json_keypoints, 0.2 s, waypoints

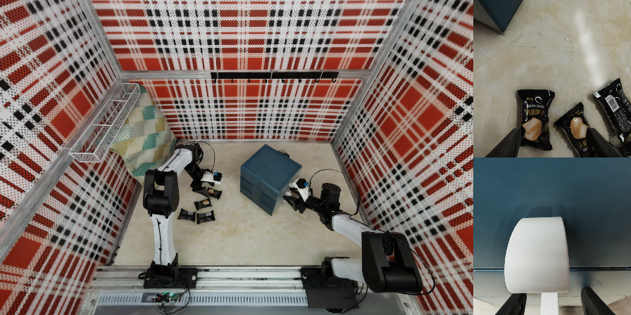R 315 -190 112, 61 69 -39, 75 -66 -1, 51. L 358 180 77, -23 -46 -86, -95 29 10, 61. Camera -120 49 895, 64 0 -77, 0 -100 0
{"right": {"points": [242.5, -273.6, 158.3, 288.7, -166.9, 112.1, 341.8, -213.9, 111.1]}, "left": {"points": [385.4, 235.5, 180.2, 318.9, 192.1, 81.4, 396.2, 168.7, 73.1]}}

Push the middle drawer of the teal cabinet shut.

{"right": {"points": [242.5, -273.6, 158.3, 288.3, -166.5, 112.1, 342.3, -214.3, 111.1]}, "left": {"points": [399.2, 243.3, 191.0, 339.5, 200.3, 87.8, 416.7, 173.0, 87.0]}}
